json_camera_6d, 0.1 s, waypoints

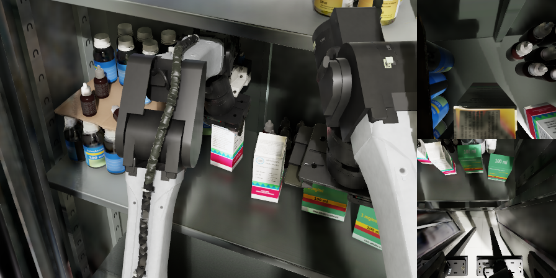R 164 59 594, 20 41 89, 91 25 -32, 93. L 38 -24 1032, 20 49 85, 88 29 -37, 48. Camera 709, 0 -79 -62
{"right": {"position": [0.164, 0.059, 0.594], "rotation": [0.357, -0.874, 0.329, 0.913, 0.252, -0.322], "gripper": 0.093}, "left": {"position": [0.038, -0.024, 1.032], "rotation": [0.426, -0.825, 0.371, 0.882, 0.288, -0.373], "gripper": 0.048}}

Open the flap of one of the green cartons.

{"right": {"position": [0.164, 0.059, 0.594], "rotation": [0.358, -0.874, 0.329, 0.913, 0.252, -0.322], "gripper": 0.093}, "left": {"position": [0.043, -0.015, 1.013], "rotation": [0.552, -0.779, 0.298, 0.791, 0.377, -0.482], "gripper": 0.041}}
